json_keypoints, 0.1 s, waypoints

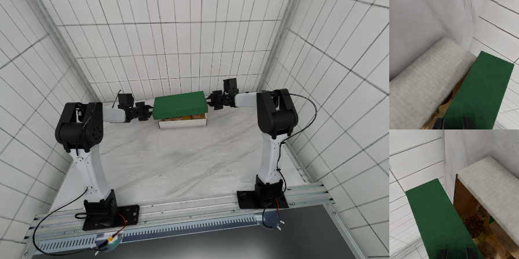R 534 -156 124, 67 54 -51, -58 -4 -81, 16. L 530 171 89, 68 -56 -48, 61 7 79, 15. Camera -164 -1 675, 66 -7 -75, -11 -99 0
{"right": {"points": [453.8, -220.6, 185.2, 544.9, -155.3, 138.4, 523.6, -156.9, 108.9]}, "left": {"points": [448.5, 237.5, 147.0, 540.6, 171.8, 103.4, 518.9, 169.5, 75.5]}}

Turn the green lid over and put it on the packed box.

{"right": {"points": [456.6, -217.0, 191.6, 548.1, -149.0, 150.1, 529.1, -150.7, 120.5]}, "left": {"points": [455.4, 227.3, 156.5, 547.3, 155.7, 122.6, 528.7, 154.4, 93.1]}}
